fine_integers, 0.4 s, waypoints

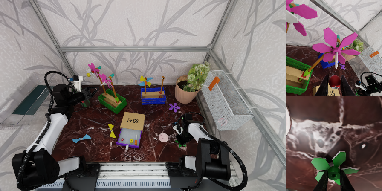R 167 -326 27, 0 0 -100, 46 -89 0, 20. L 377 223 340, 73 -67 -15, -45 -63 63, 18. Camera -134 -61 878, 65 0 -76, -1 -100 0
16713,-32563,2658,30522,7360,2,1982,37661,22265,34029,18924,-460,12250,1812

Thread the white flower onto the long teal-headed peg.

16815,-32582,5102,30441,7339,-31,0,38664,21480,34047,19094,-676,12084,0
